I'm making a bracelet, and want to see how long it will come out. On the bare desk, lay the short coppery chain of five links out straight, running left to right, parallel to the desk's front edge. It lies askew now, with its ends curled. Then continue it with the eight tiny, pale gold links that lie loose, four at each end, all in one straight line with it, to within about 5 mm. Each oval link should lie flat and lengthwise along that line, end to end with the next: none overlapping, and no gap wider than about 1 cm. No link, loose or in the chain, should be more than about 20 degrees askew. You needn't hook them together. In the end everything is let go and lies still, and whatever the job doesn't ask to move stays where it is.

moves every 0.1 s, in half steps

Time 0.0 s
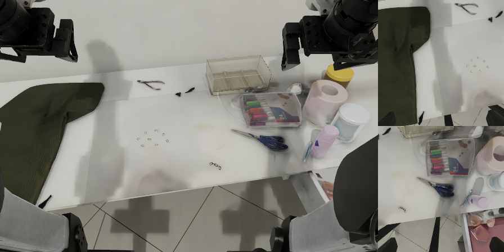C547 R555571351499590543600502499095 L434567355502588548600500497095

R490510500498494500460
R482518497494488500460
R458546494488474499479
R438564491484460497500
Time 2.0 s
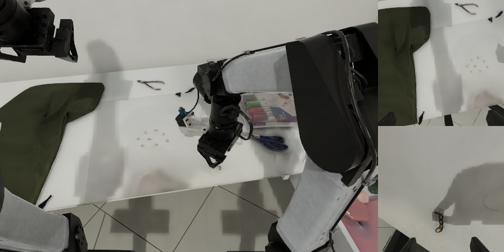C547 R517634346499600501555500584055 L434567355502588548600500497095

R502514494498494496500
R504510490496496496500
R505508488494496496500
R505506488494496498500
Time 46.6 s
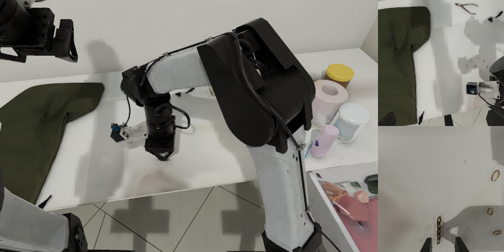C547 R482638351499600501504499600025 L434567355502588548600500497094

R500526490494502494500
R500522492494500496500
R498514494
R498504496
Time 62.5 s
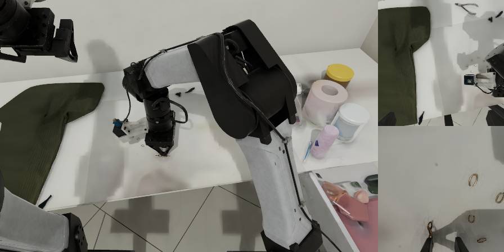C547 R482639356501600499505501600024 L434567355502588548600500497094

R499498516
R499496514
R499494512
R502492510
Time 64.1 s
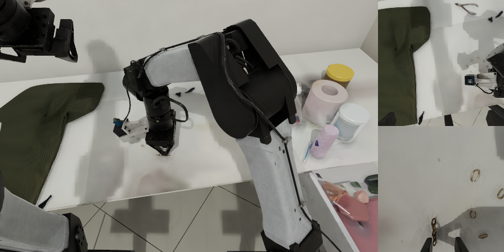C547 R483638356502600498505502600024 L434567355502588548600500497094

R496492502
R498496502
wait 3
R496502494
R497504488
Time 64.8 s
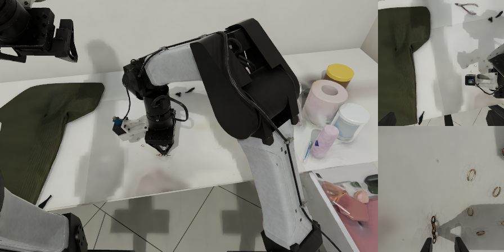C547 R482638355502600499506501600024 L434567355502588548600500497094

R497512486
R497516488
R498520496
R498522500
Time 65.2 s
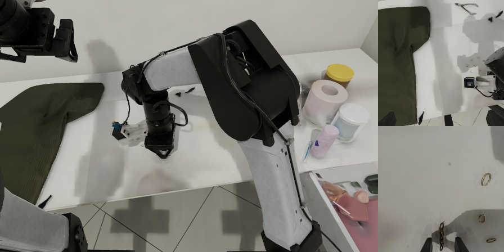C547 R482640354502600499505501600024 L434567355502588548600500497094

R498516500
R498512500
R500508502
R502508502
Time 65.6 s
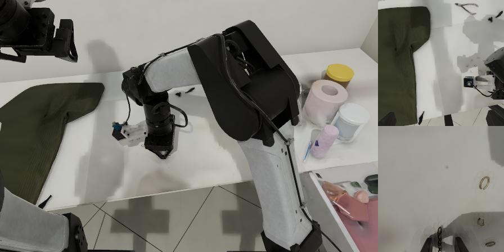C547 R482640354501600500506500600024 L434567355502588548600500497094

R502506504
R502506506
R502504508
R502504510
R500504510
R502506508
R504508504
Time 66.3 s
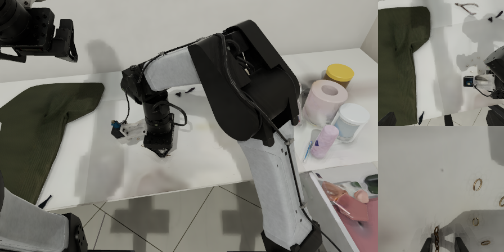C547 R481640355500600501506499600024 L434567355502588548600500497094

R506510502
R504510502
R504510502
R504510502
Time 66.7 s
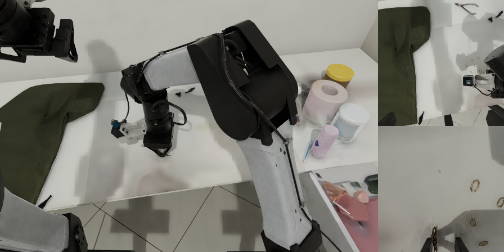C547 R481640355501600501506499600024 L434567355502588548600500497094

R506508498
R504504498
hold
hold
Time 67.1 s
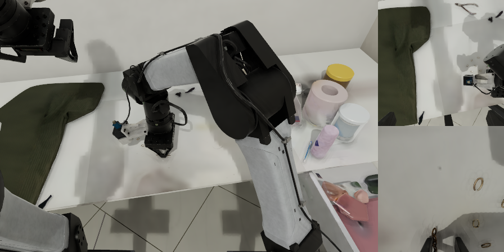C547 R482641355501600499505500600024 L434567355502588548600500497094

hold
R500500502
R500500504
R500500506
R500498506
R500498506
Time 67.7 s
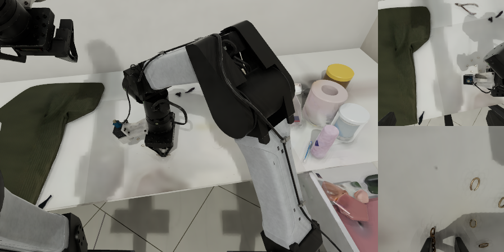C547 R482641356501600499505501600024 L434567355502588548600500497094

R500498504
R500498504
R500498504
R500498506
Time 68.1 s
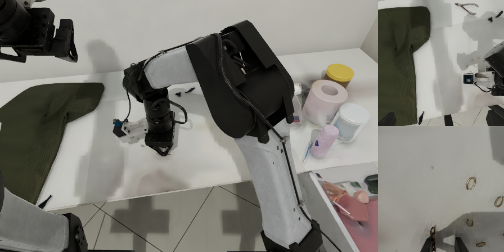C547 R482640357501600499505501600024 L434567355502588548600500497094

R500496506
R500498504
hold
hold
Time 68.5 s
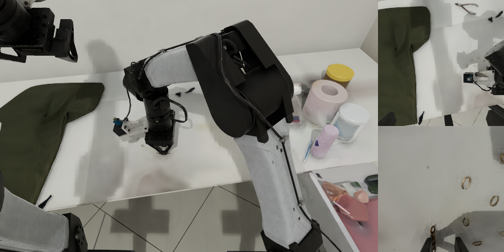C547 R482640357501600499505501600024 L434567355502588548600500497094

hold
R498498494
R498498490
R499498486
R499498480
R499498482
R499496486
R499494486
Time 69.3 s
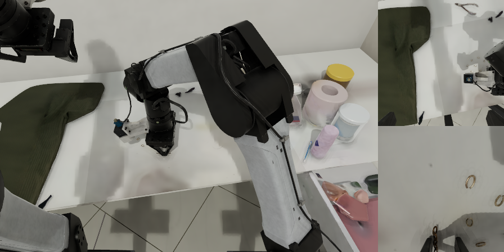C547 R482641357502600499505501600024 L434567355502588548600500497094

R499494486
R499494486
R499494488
R496494492
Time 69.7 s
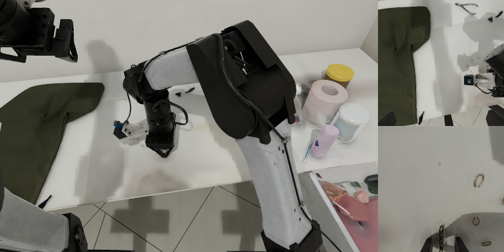C547 R482641355502600499505501600024 L434567355502588548600500497094

R496496498
R498496500
R498496502
R498496502
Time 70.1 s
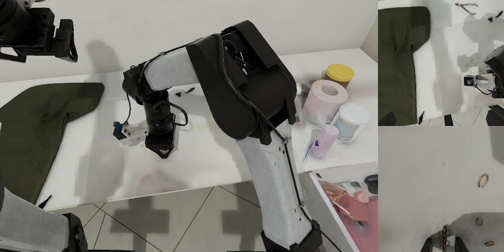C547 R482640355502600499506501600024 L434567355502588548600500497094

R498496504
R498496504
R498496504
R498496504
R498498504
R498498504
R498498504
R498498504500498502482
R498500504500498502482
R498500504500498502492
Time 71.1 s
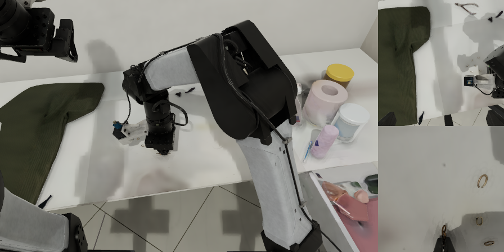C547 R482640355502600498506501600004 L434567355502588548600500497094

hold
hold
hold
R500488502
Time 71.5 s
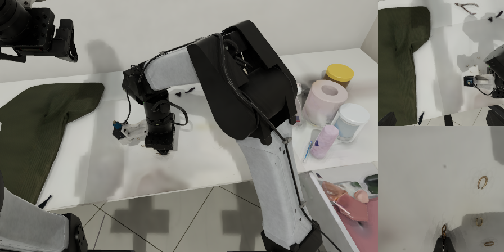C547 R482640355501600499505501600004 L434567355502588548600500497094

R502478500
R504460498
R506442496
R506436494502500498500
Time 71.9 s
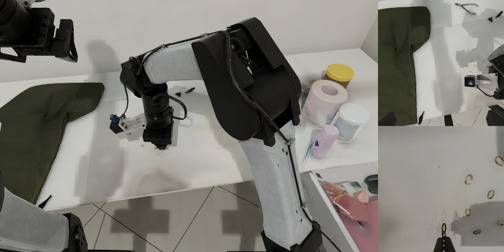C547 R481634356499600501504499600004 L434567355502588548600500497094

R510438490
R513464485506498496500
R515484485512498497500
R515500485522496497500
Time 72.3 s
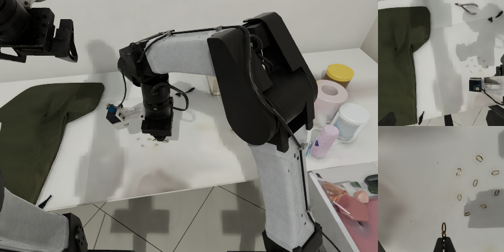C547 R481627355497600505503495600004 L434567355502588548600500497094

R511510488530494497500
R506510496538494498500
R502508508544494500500
R499506512548496502500
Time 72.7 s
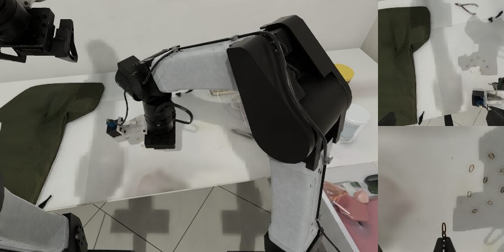C547 R482628351496598519498481598004 L434567355502588548600500497094

R499504516550496502500
R497504518552496502500
R495504520552496502500
R495502520552498502500
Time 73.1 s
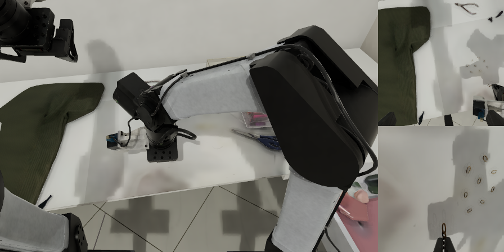C547 R482630349493592539493461592004 L434567355502588548600500497094

R497502520554498503500
R497500522554498503500
R497498522556498503500
R495494524554500503500
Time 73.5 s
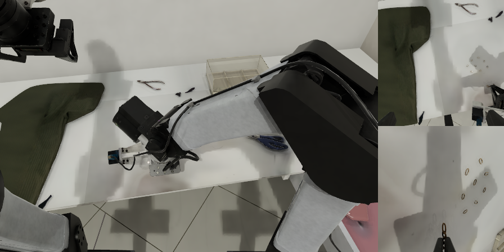C547 R482632348490582556489443581004 L434567355502588548600500497094

R495490522552500504500
R495488522546502504500
R497486522540504506500
R499484520532506506500
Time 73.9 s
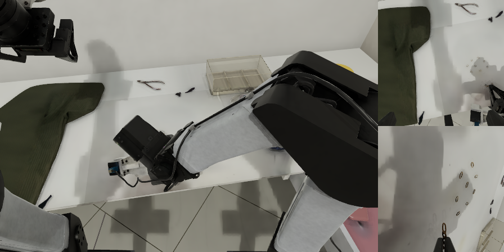C547 R481633349488571569487430570004 L434567355502588548600500497094

R501488518526506505500
R505502514518506503500
R508516510514506501500
R508530508510506498500
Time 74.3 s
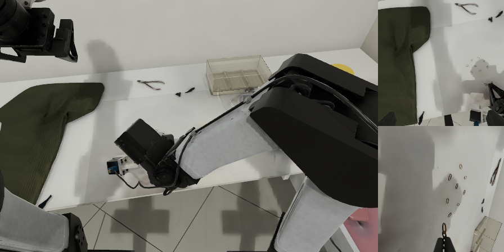C547 R480632350486566574489425565004 L434567355502588548600500497094

R510542506508506496500
R510542504506506496500
R510534504506506498500
R508522504508506500500
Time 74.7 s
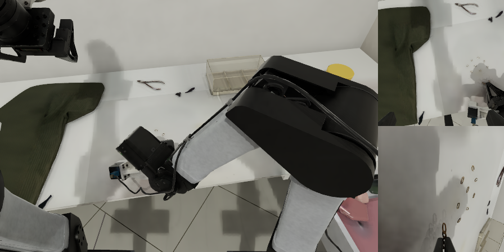C547 R480636351486566574488425565004 L434567355502588548600500497094

R510516502506506498500
R512514503506506498500
R512514503506506496500
R514514503506506496500
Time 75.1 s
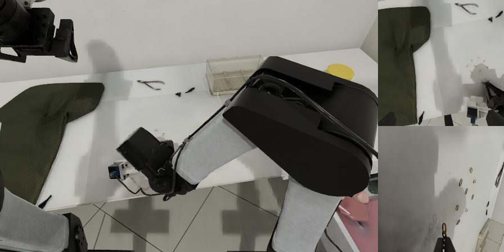C547 R480637351486565575489424564004 L434567355502588548600500497094

R514516501504506496500
R514514501502504496500
R508504502
R502500502
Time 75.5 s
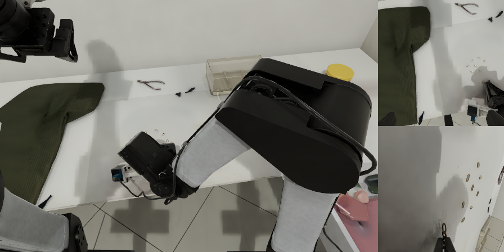C547 R481638351488564576489424563004 L434567355502588548600500497094

hold
hold
hold
hold
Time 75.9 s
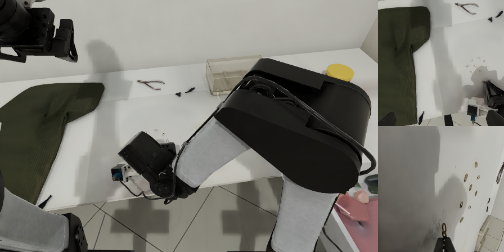C547 R481638351488564576489423563004 L434567355502588548600500497094

R502504498500502500520
R502504498500502500520
R502504498500500500512
R502506496
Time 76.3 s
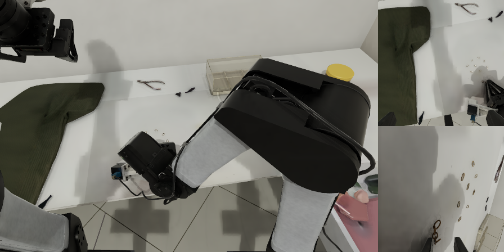C547 R481638352489563577490422562023 L434567355502588548600500497094

R500508496
R502508494
R500508494
R500508496
R500506496
R502506496
R502506496
R502506496
R502506496
R502506496
R502506496
R502506496
R502506496
R502504496
R502504498
R504494492
R505482488
R505464486
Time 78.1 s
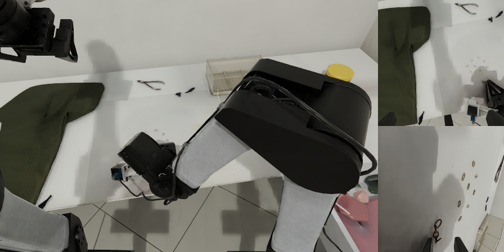C547 R482638351489564576489423563023 L434567355502588548600500497094

R505446488
R500434504498504502500
R491422522500506508500
R481424529497506512500
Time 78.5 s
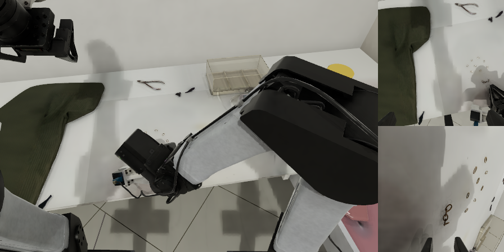C547 R483635347491570571481429568023 L434567355502588548600500497094

R481432529493506514500
R487444527483508511500
R489450525476508509500
R487452525470508509500
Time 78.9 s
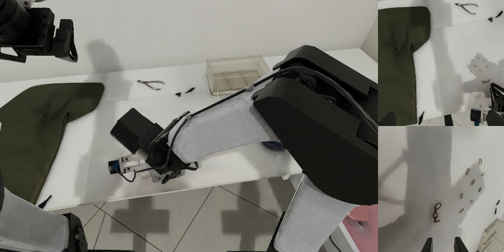C547 R482632349493579561482439577023 L434567355502588548600500497094

R489462520466508506500
R493474514462506502500
R496480510460506500500
R495480512460504500500
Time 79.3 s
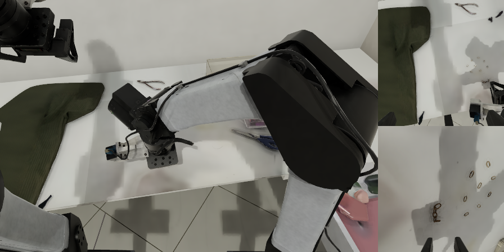C547 R482631350496591542483458589023 L434567355502588548600500497094

R493478514460504500500
R493480512460504500500
R495482512460502500500
R496484510462500500500
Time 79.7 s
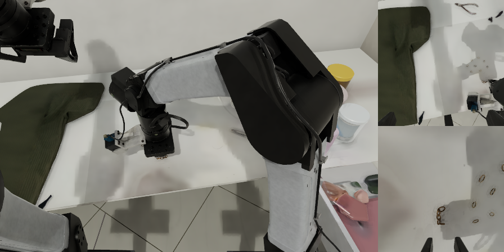C547 R481632351500598520484481597023 L434567355502588548600500497094

R498484510464500500500
R498484508472500501500
R498482508476500501500
R498480510486500501500
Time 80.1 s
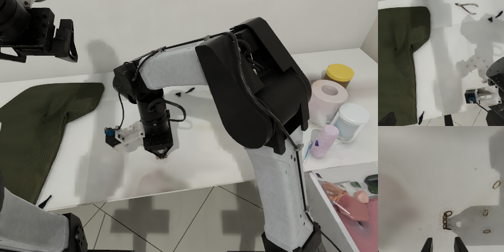C547 R481634350503600501485499599023 L434567355502588548600500497094

R497478514492500504500
R497488516
R497500520504500506500
R495506524506500506500
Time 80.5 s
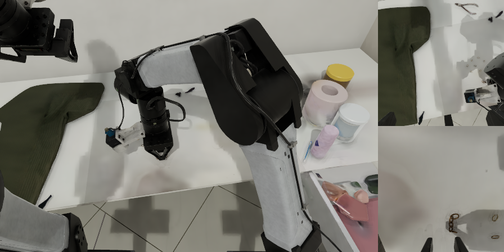C547 R481635349504600496484505599023 L434567355502588548600500497094

R495512526508500506500
R495508528510502506500
R493500530510502506500
R493492530512502507500
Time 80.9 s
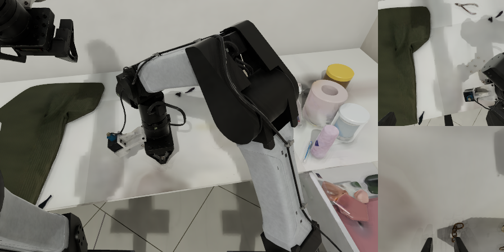C547 R481638348504600495484506599023 L434567355502588548600500497094

R493488530512502507500
R493486530512502507500
R495486528510502506500
R495486528510502506500
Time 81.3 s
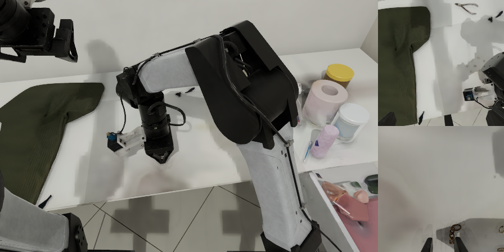C547 R481639349503600495484505599023 L434567355502588548600500497094

R495486526510502506500
R493486520508500504500
R493486514508500504500
R494486510506498502500
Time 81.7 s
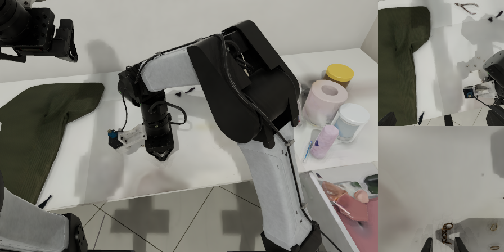C547 R481639351502600497485503599023 L434567355502588548600500497094

R496488510
R498488508
R498490504
R500492502
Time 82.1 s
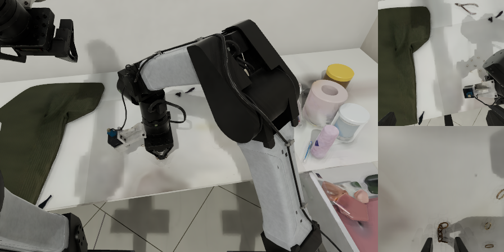C547 R481638352502600498484502599023 L434567355502588548600500497094

R500492502
R500494500
R500496500
hold
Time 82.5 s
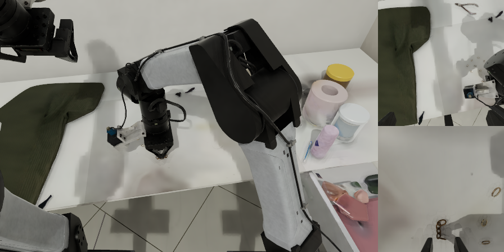C547 R480637352501600500484501599023 L434567355502588548600500497094

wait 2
R496510498502500502500
R492518500504500504500
R496524496
R503528488498500500500
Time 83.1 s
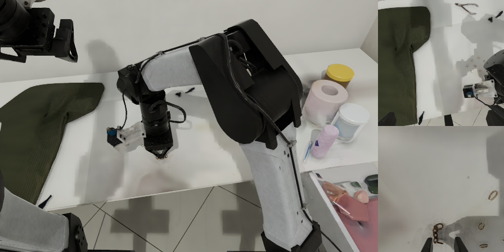C547 R480638353499600501484499599023 L434567355502588548600500497094

R507526486
R507522484496500496500
R507520484494500496500
R505518486
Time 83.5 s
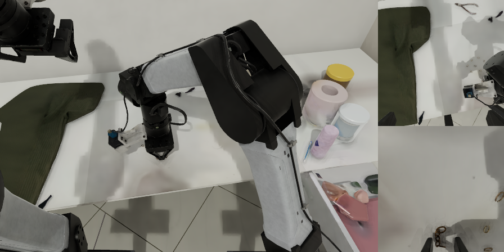C547 R480639352500600501484499599023 L434567355502588548600500497094

R507516488
R505516486
R505516486
R505516486
R507516488
R506516490
R504514492
R502510494
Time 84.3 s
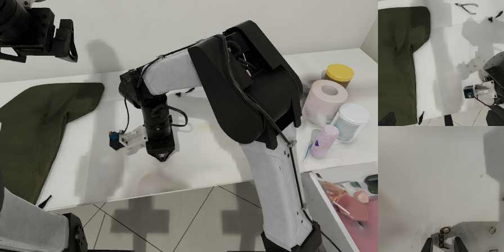C547 R481640351501600500484500599023 L434567355502588548600500497094

R500510496
R500508496
R500506498
R500504498
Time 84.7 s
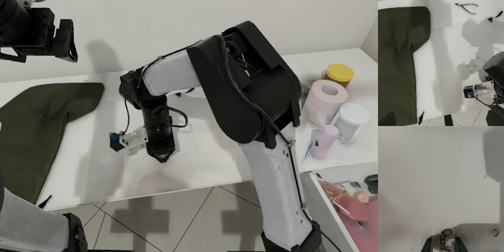C547 R481641351501600499485501599023 L434567355502588548600500497094

R498504498
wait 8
R496502498
R494502498
R494502498
R494502498
R494502498500498502482
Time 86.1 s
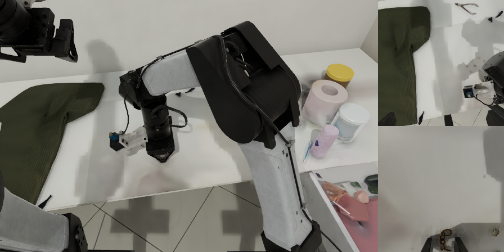C547 R481641351501600499485501599019 L434567355502588548600500497094

R494502498500498502482
R496502496500498500492
hold
R498508500498500496500
R498516500496500490500
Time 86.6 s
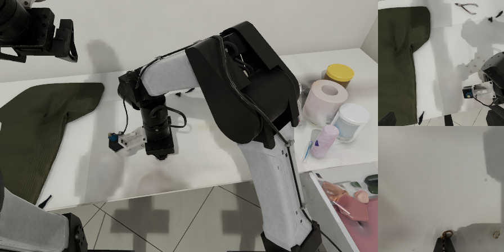C547 R481641351502600499485502599004 L434567355502588548600500497094

R498516500495500486500
R500516498491500482500
R500516498493500482500
R500516498493500484500
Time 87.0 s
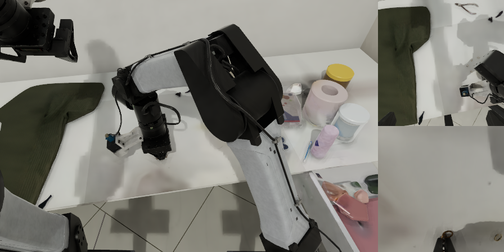C547 R481640351511599495485507599004 L434567355502588548600500497094

R500516498496500490500
R500516498496500494500
R500516498502534496500
R500516500506570494500
